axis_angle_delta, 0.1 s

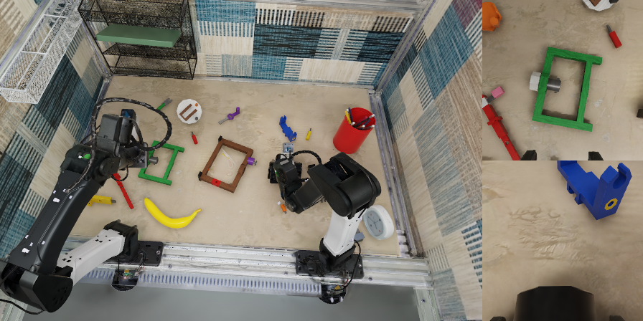R 343 -167 18, 86 3 -52, 4 -100 0, 63. L 236 272 222, 61 0 -79, 1 -100 1, 32. Camera -184 -28 946, 49 1 -87, 6 -100 2

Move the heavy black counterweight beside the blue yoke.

right position: 0.6 0.1 0.3; rotation: 0.43 -0.69 0.58 1.0; gripper: 6.4
left position: 0.0 0.0 0.0; gripper: 3.3
